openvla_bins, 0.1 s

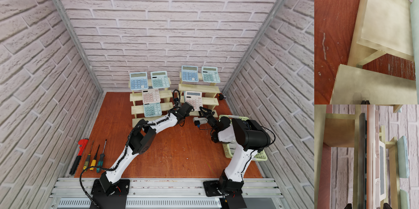R 311 34 840, -50 -70 51, 0 -60 -80, 29. L 185 48 887, 23 -17 96, 91 -30 -28, 0. Camera 799, 1 -63 -78

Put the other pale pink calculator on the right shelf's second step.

128 128 126 128 128 128 83 128 128 128 128 128 128 0
